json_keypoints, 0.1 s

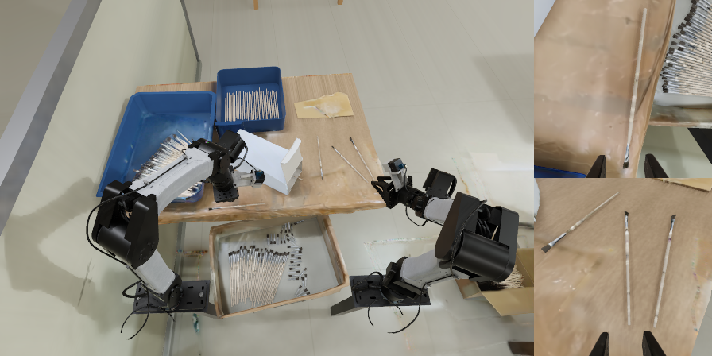R 321 -330 52, 71 48 -51, 55 -84 -2, 26. L 278 143 78, 5 -7 -100, -99 -16 -4, 29. Camera -102 25 861, 49 0 -87, -3 -100 -2
{"right": {"points": [236.0, -387.3, 113.7, 309.0, -311.0, 52.3, 334.0, -349.1, 51.5]}, "left": {"points": [272.7, 151.0, 198.0, 254.0, 138.8, 77.5, 302.7, 146.5, 79.3]}}

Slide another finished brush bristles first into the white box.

{"right": {"points": [235.9, -388.0, 115.2, 309.5, -312.2, 53.9, 334.4, -350.7, 53.3]}, "left": {"points": [273.5, 155.8, 194.4, 249.6, 149.3, 74.5, 298.1, 153.5, 74.5]}}
